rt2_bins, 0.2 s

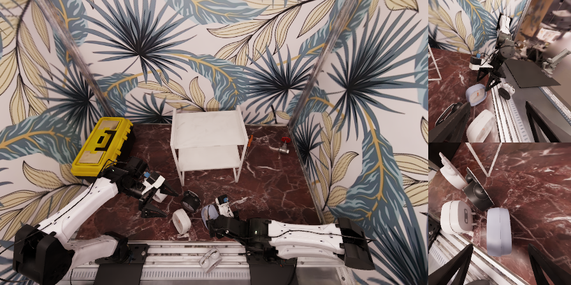R 114 -86 95, 48 48 -74, 38 -87 -31, 86. L 125 88 247, -33 -92 -19, -91 26 32, 86. Camera -104 -67 889, 62 -1 -78, 0 -100 1

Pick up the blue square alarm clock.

0 131 133 122 128 129 128 17 128 128 128 128 128 128 13
